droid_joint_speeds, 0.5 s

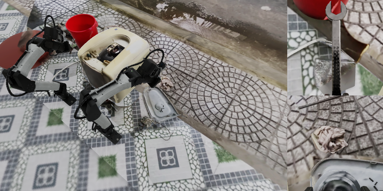R joints -14 85 82 -42 -2 4, 405 -330 264, 70 -14 -70, -27 -96 -8, 47. L joints 20 57 63 -55 -1 -21, 256 326 248, 61 24 -75, 58 -78 22, 13. Camera -67 -585 983, 39 30 -87, 60 -80 0

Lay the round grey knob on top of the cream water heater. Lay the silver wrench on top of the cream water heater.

[0.27, -0.10, 0.72, -0.55, -0.04, 0.06, 0.98, -0.44, 0.24, 0.93, -0.36, -0.08, -0.01, 1.00]
